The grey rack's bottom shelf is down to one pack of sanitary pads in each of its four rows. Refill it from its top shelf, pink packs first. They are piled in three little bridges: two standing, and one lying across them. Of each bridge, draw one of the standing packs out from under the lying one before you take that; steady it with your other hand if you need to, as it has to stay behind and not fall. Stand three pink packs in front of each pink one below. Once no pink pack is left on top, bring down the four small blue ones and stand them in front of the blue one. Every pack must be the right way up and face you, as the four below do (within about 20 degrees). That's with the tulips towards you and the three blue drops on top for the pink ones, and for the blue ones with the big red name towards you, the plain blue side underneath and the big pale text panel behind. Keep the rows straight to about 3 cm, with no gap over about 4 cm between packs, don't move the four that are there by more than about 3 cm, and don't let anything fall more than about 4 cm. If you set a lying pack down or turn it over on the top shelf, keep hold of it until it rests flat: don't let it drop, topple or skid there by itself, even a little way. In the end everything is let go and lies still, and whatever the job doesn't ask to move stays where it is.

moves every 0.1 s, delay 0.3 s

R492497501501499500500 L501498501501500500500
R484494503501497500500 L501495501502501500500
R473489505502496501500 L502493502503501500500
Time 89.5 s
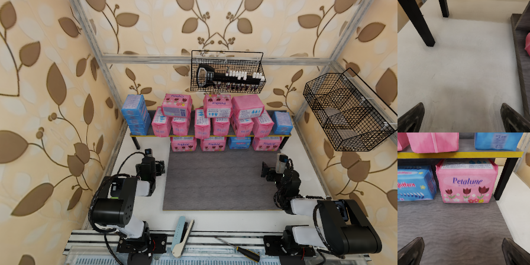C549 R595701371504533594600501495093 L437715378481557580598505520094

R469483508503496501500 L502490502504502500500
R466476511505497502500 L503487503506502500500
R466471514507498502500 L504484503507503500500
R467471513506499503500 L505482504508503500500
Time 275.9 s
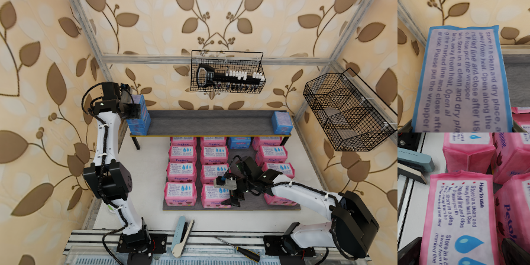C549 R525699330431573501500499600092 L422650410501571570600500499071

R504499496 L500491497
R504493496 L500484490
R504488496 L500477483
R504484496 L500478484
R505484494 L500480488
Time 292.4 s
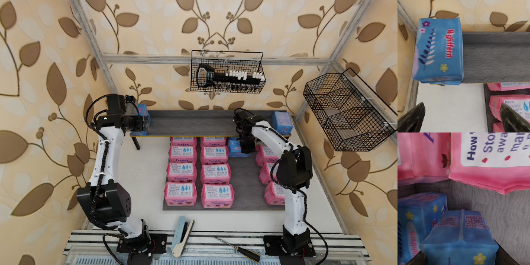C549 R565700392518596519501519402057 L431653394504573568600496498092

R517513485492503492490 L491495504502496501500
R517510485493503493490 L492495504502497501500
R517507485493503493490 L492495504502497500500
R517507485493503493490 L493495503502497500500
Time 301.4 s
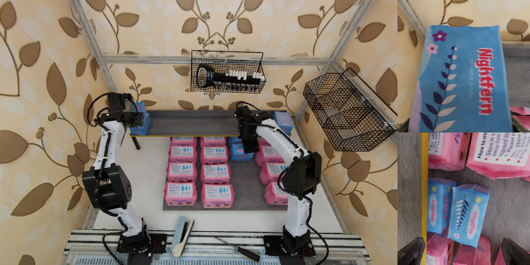C549 R562685389513595528514526404092 L423660407497571571600500504077

R500503500 L500503500
R500503500 L500503500
R500503500 L500503500
R500503500 L500503500
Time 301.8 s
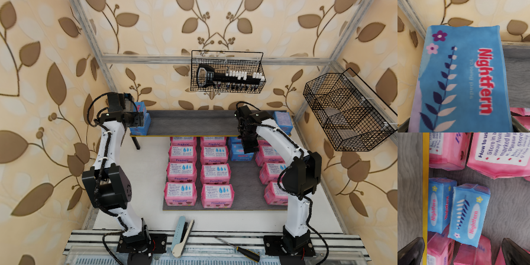C549 R561685389513595528514526405092 L423660407497571571600500504077

R500503499
R500503500
R500503500
R492499500502495501500 L500500494
R484496501506490504500 L500499489
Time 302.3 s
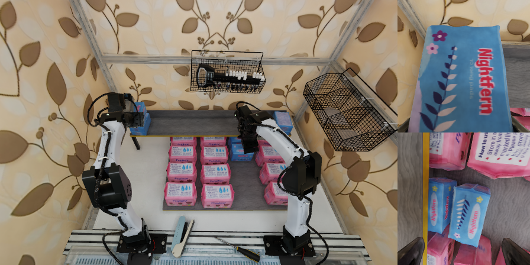C549 R561685389513595528514526405092 L423660407497571571600500504076

R474490502510484506500 L504498483500501499490
R468480504514481509500 L508493478
R465470509518479512500 L515484476505501498490
R464468511519478513500 L522479478508502496490
R464470511519478512500 L528480481508502495490
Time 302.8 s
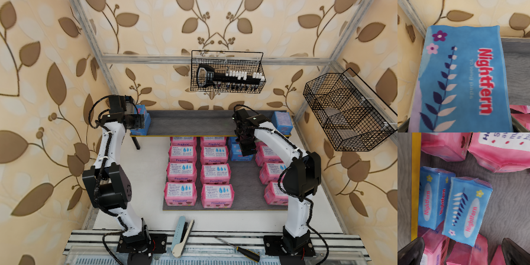C549 R557688388509595530523527407092 L423664405498573568600499504076

R462472511518478512500 L532483485508502494490
R460472510519477512500 L535488488508502493490
R460470510519477513500 L534490488508502492490
R461467510520477513500 L532490489508501492490
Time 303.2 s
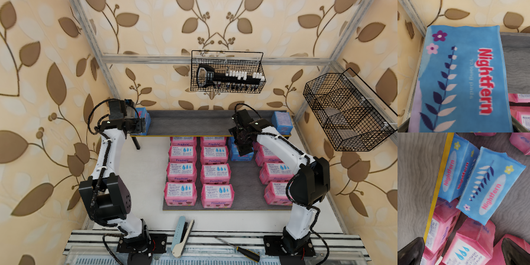C549 R547683389491590542537542417092 L427661399500571571600497504076

R460464511521477514500 L531490490508501492490
R459463511522476514500 L531492490508501492490
R459462509522476514500 L530494490507501492490
R458461509522476514500 L529496491507500492490
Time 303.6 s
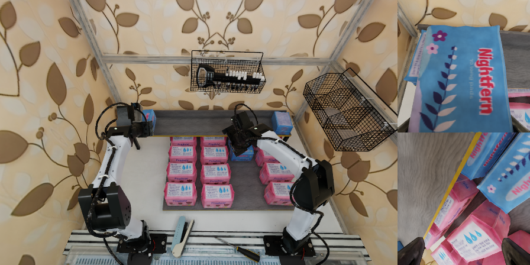C549 R536680390471582549549557434092 L439662395506568573599490501076

R459459508522476515500 L529497492507500492490
R458458507523476515500 L528498493507500492490
R459460507522476515500 L527498493507500493490
R458461506522476514500 L526498494507499493490
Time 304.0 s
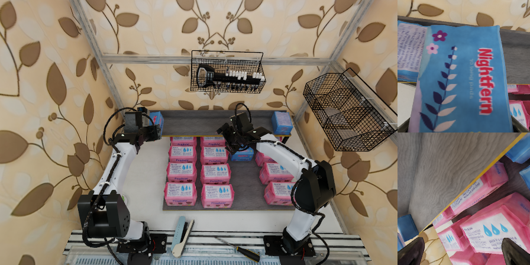C549 R527677391455573550555568451092 L447665392512565575599484499076

R458463506522476514500 L525498493507499493490
R456468507522475514500 L525498494507498492490
R455470507521475514500 L524498494507498492490
R454469508521476514500 L524497495507498492490
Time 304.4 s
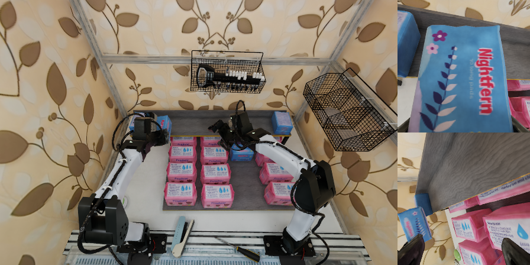C549 R517670391436560549554580473092 L457669390518563576597477496076

R456464508521478514500 L521495496507498493490
R462462507520482513500 L516493497506498494490
R468465507518486511500 L513492497506498495490
R474470507515489510500 L511492497506498495490
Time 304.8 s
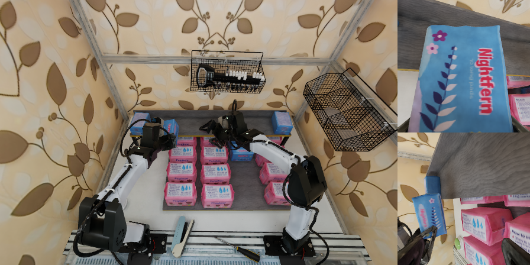C549 R506670392422549540550586493092 L465673387522560577596471495076

R477474507513491508500 L511493497506499496490
R481478507511493507500 L509492497505499496490
R485479506510495506500 L506491498505499497490
R486479506509496506500 L506491498505499497490
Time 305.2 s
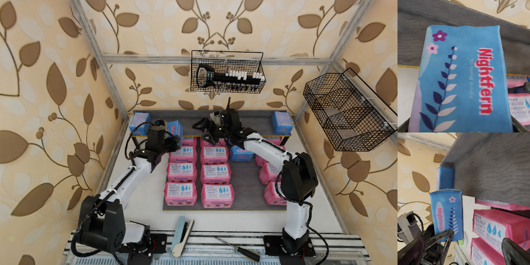C549 R497666394414539533544590507092 L470675386525558578594467495076

R486480507509497506500 L506493497505499497490
R485480508509497506500 L508494496504499497490
R485482508508497505500 L508493496504499497490
R488481507508498505500 L505490497504499498490
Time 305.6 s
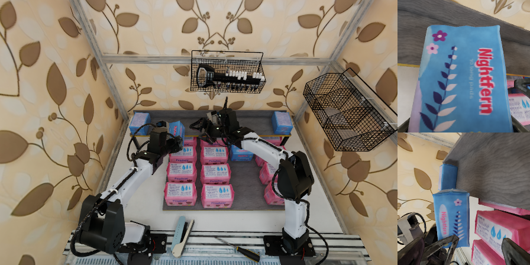C549 R494666394413538532543590509092 L473676386526556578593465495076

R491480506508498505500 L502490498504499498490
R494481505507498505500 L500490499504499499490
R495481506507499505500 L500491498504499499490
R495481506507499505500 L500491498504499499490
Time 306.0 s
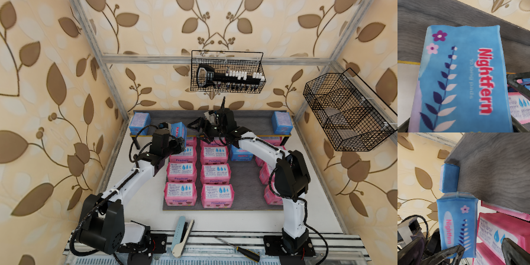C549 R492667395413537531542590511092 L475676386527556578593464494076

R495481506507498505500 L500491498503499499490
R495482505507499504500 L500491498503499499490
R496487503505499503500 L500493499
R498494502503499502500 L500497500
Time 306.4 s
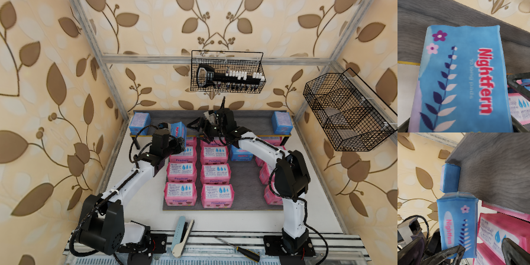C549 R492666395412536531541590512092 L475676386527555579593463494076

hold
L500503500
L500503500
L500502500
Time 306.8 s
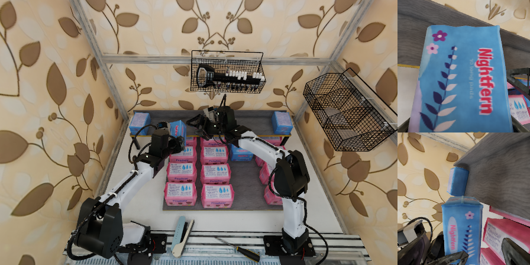C549 R491661396411531532538591517092 L475673385526552581592462494076

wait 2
R498503500499498504500
R495505501498496508500
R496506500498497508500
R495510499496497507500
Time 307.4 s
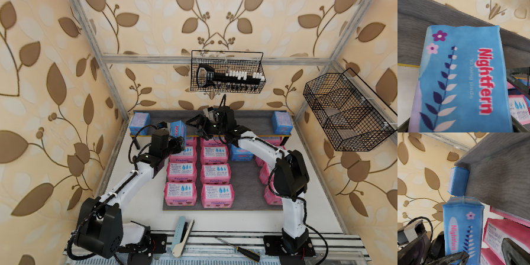C549 R490662396410531532537591518092 L474674385526552581592462494076

R495512499496498505500
R496511500496498504500
R495511500496499503500
R495511501495500501500
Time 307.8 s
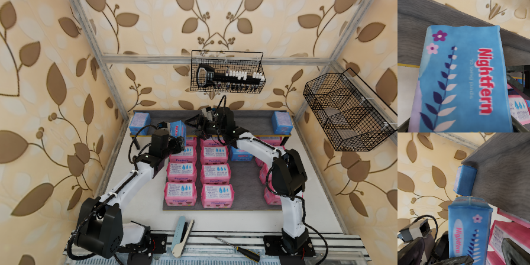C549 R488661396407523528530593520092 L474674385526552581592462494076

R495509501496501501500
R497507501496501500500
R498503501
hold
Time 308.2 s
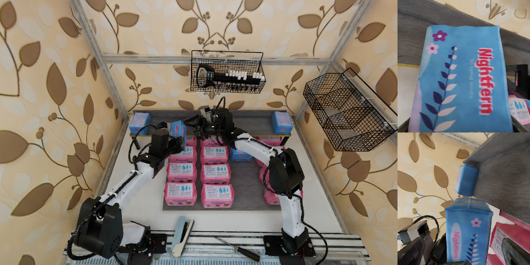C549 R486663397406521527527594520092 L474674385526552581592462494076

hold
hold
hold
hold
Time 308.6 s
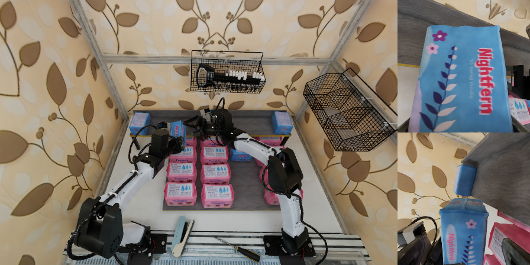C549 R486664398406521527527594519092 L474674385526552581592462494076

hold
hold
hold
hold
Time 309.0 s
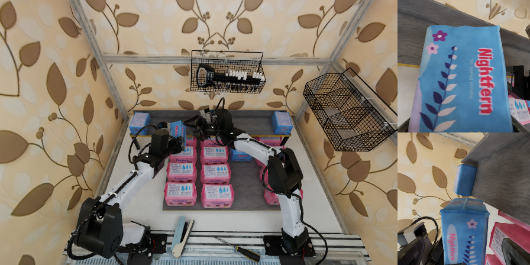C549 R486664397406521527527595517092 L474674385526553581593462494076

hold
R495501502
R490503504
R484504505498501499500
R483506504497501498500
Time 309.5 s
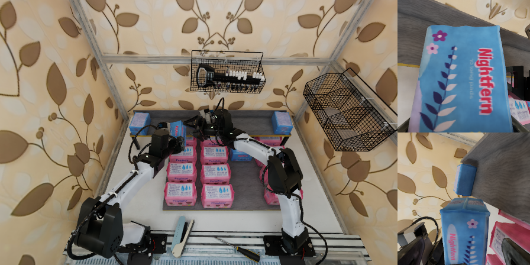C549 R486664397406521527526595517092 L474674385526553581593462494076

R488506503496501498500
R491506503497501498500
R493507503497501498500
R493507504497501498500
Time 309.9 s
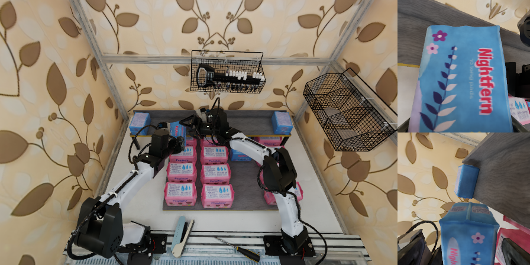C549 R480664399406521527526595517092 L474674385526553581593462494076

R493507502497501498500
R495506501498500498500
R495506501
R495505502
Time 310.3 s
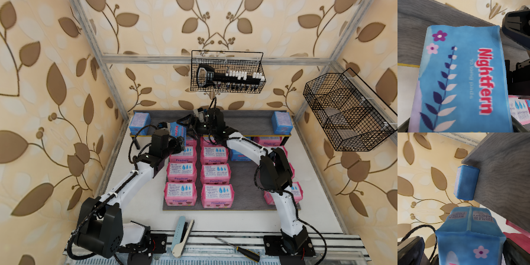C549 R477665400406522527526595516092 L474674385526553581593462494076

R496506501
R497506500
R499505499
R500503500498501499460
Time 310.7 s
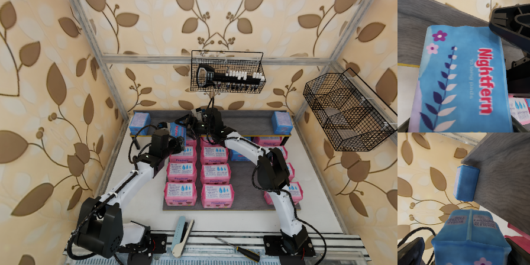C549 R475665401406522527526595516092 L474674385526553581593462494076

R501503500498501499460
R501503500498500499460
R500500498500499499460
R501500499500500499460
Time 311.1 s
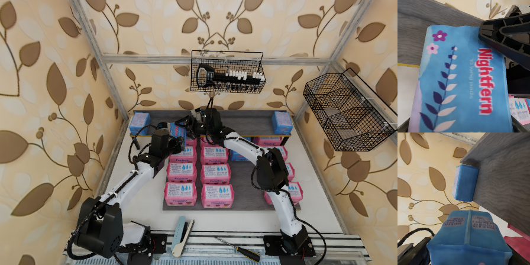C549 R475666401406523527527595515067 L475674386526552581592462494076

R501500499500500499460
hold
hold
hold
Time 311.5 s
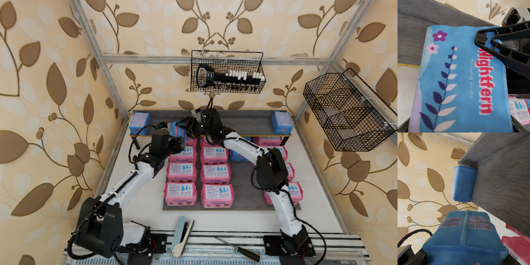C549 R475667401407523528528595514059 L475674386526553581592462494076

hold
hold
L500499500500500501517
L500499500500500501517
L500499500501500501516
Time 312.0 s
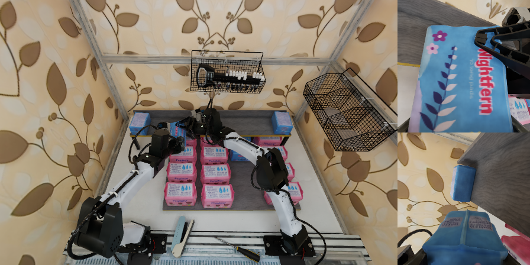C549 R475667401407524527528595514059 L475674385526553581592462495076

R500495501
R499493501 L498497496
R499493501502500502490 L497494492
R501498503507496498490 L495491487
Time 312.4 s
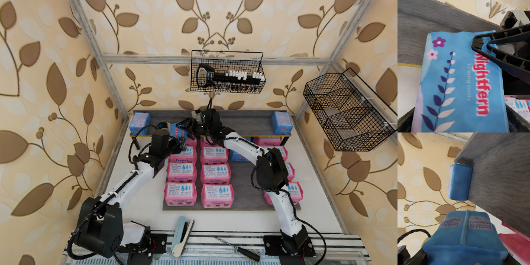C549 R475669400407526527530595512059 L475674385526553581593463494092

R502504506513492494490 L494490482
R513506505515488490490 L492491478
R522514501514485486490 L491494475497500500500
R535519497511484483490 L491497473496500501500
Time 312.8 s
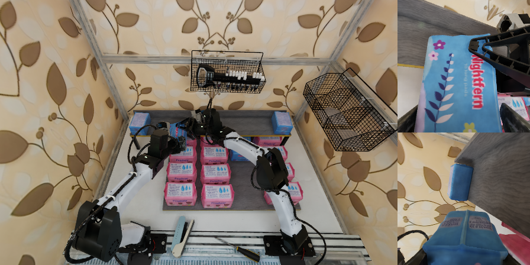C549 R475667401407526527531594516059 L474671384527551582592462493092

R542518492509483482490 L491500473495500501500
R542515483507482482490 L485505479497499502500
R542510475506481483490 L478510485500498504500
R541506469505481484490 L474516492502498505500
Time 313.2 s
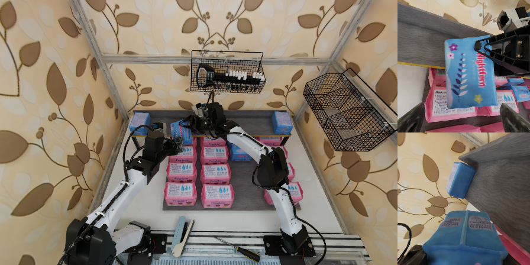C549 R481666402408532521538585536059 L472664378527549583592462492092

R542500466505481485490 L471517499504498506500
R543495464506481486490 L473513505507499505500
R545490463506482486490 L475508508510500505500
R546489461506482487490 L476504509512501505500
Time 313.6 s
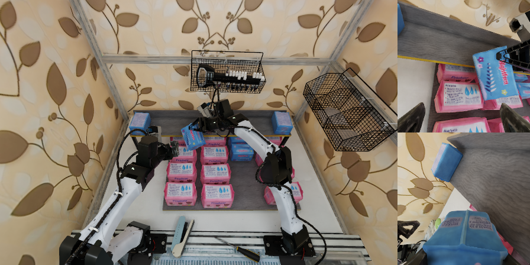C549 R493670400413547512547574549059 L466665373523549584594466494092

R546489460505482487490 L477502510513501505500
R547492461505483486490 L478500510513501504500
R548495462505484486490 L478500511513501504500
R549499463505484485490 L478500511514501505500
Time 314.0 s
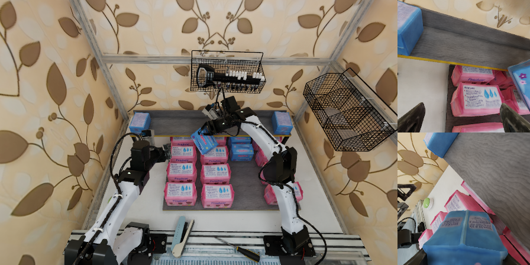C549 R505670394419559503548562562059 L456670375518545587596472495092

R549501463505484485490 L478502512513501505500
R549506464505484484490 L478505511513501505500
R549510464504483483490 L478503511513501505500
R549513464503483483490 L478502511514501505500
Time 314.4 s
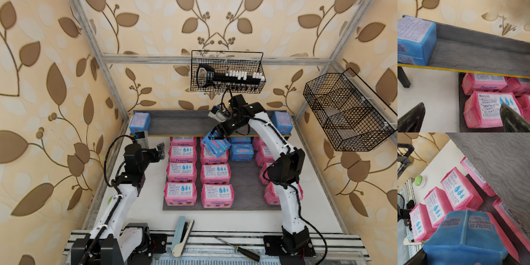C549 R517669387428569499545548575059 L448672377514537592597477494092

R549515465503483483490 L478500511514501506500
R549517465503483483490 L478499510514501506500
R549517466504482483490 L478499509514501506500
R546519467505481483490 L478498509515502506500
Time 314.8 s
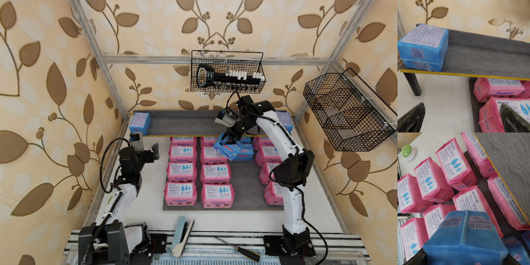C549 R530671381439579496538533587059 L440675381511529595598483494092

R544522468505481483490 L478499509515502506500
R536530471505482483490 L479498509515501506500
R528535475506482485490 L480496509515501506500
R518541480506485487490 L480495509515501507500
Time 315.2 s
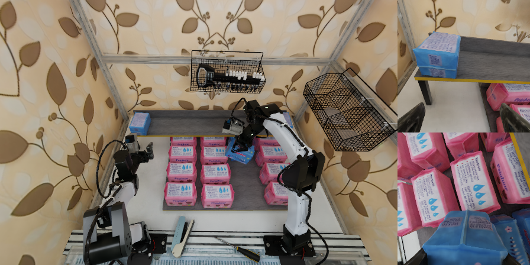C549 R543676375453588495526519595059 L432678384508521597599488494092

R512543484506487489490 L480495509515501507500
R506530488504491493490 L487493505512501505500
R504527491503494495490 L492489505511502504500
R504524493502496496490 L494486506510502504500
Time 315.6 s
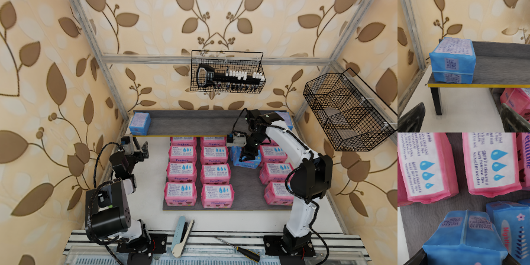C549 R551688369468595497510507599059 L423682389506511599600494495092

R505526490501496495490 L492489507509501504500
R504519488498497496490 L493493505506500502500
R505516489497498497490 L496493505505500502500
R505514490496500497490 L497493505504501501500
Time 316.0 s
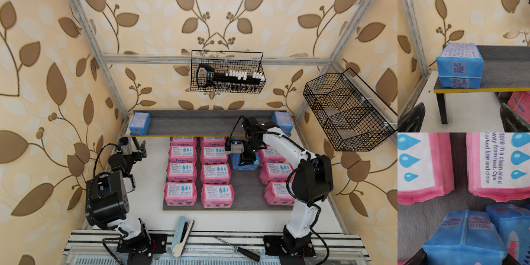C549 R551695370471596501504500600059 L421681391506505600600497494092

R506517488495500497490 L497495507503501501500
R507519486494500497490 L498497506
R507518485493500497490 L499498504
R507518485492500497490 L499499504
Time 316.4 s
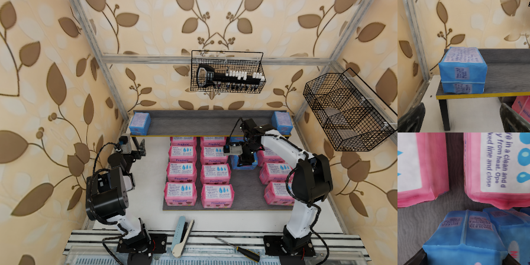C549 R550699372472596505501495600059 L420680392506502600600499494092

R507518487492501497490 L500500505
R507520487491501497490 L500501506
R508521487491501497490 L499500505
R508521485490501497490 L499500503
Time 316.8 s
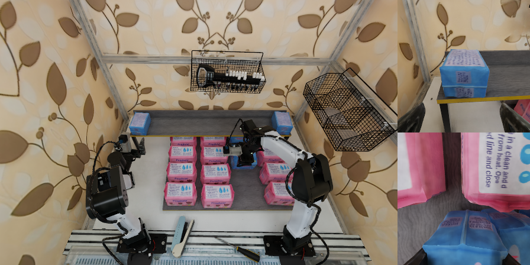C549 R550700373472596507501493600059 L420679394506501600600500494092

R507520484490501497490
R507519483490501497490
R507519482490501496490
R507519482489501496490
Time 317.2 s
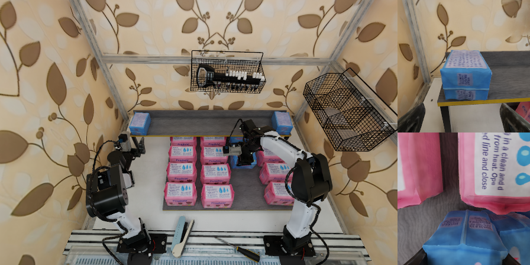C549 R550701374471595508500492600059 L419679395506501600600500494092

R507517484490501497490
R506511487492501498490
R504504490495501499490
R503501493497501499490 L500498500
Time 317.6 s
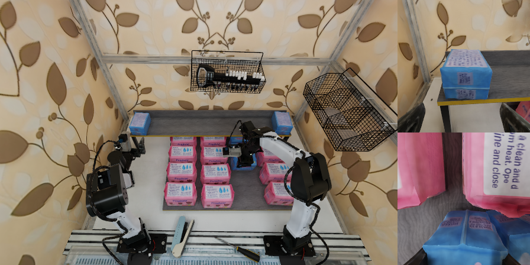C549 R550704372473596505500495600059 L419680395506502600600500494092

R503501493497501499490
R502500494
R502500495
R502500496
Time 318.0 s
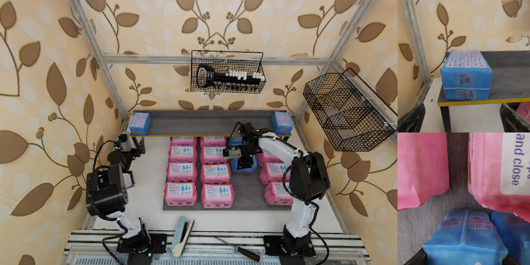C549 R550705371474596502500498600059 L419679395506501600600500494092

hold
R499498502
R499498504
R498498505
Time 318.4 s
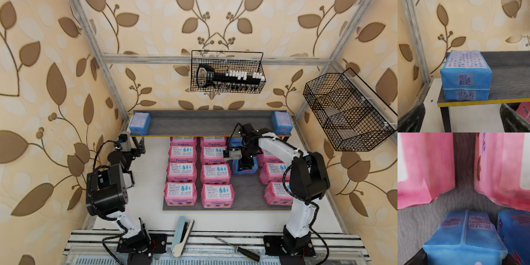C549 R551706369475597499500501600059 L419679395506501600600500494092

R498498505
R498498504
R498498504
R498498504
R499498503
R499498503 L502501504
R499498503 L503502507
R499498503 L503501507
R499498502 L503500507
R499498502 L502499507
R499498502 L500499507
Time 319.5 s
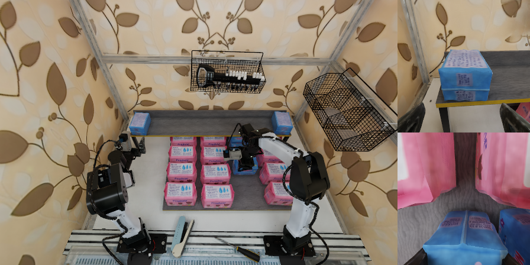C549 R551706369475597499501502600059 L420680396507501600600500493092

R499498502 L500500508
R499498502 L499500509
R499498502 L499500508
R500498501 L499500505
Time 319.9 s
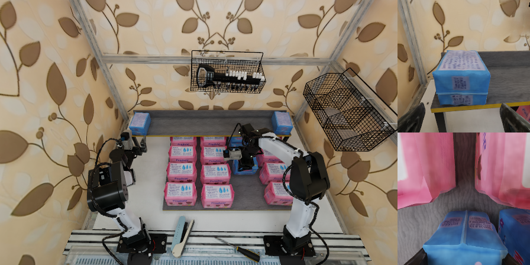C549 R551706369475597499501502600059 L421680398508501600600500492092

R500499501 L499501502
R500499501
hold
hold
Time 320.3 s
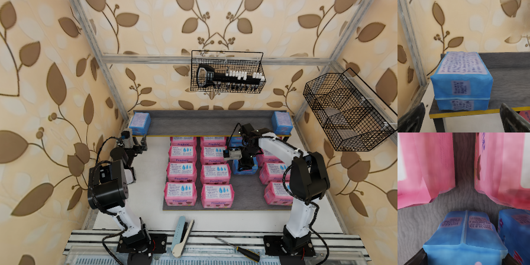C549 R551706369475597499501501600059 L421680400508500600600500492092

hold
hold
hold
hold
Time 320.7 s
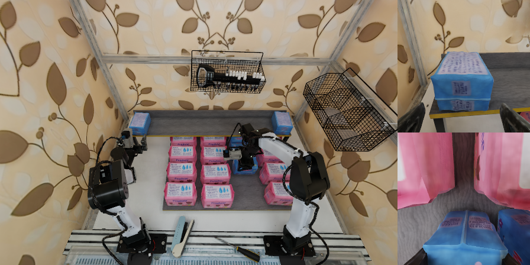C549 R551706369475597499501501600059 L421680400507500600600500493092

hold
L501501507
L501501514
L501501519
L500502518
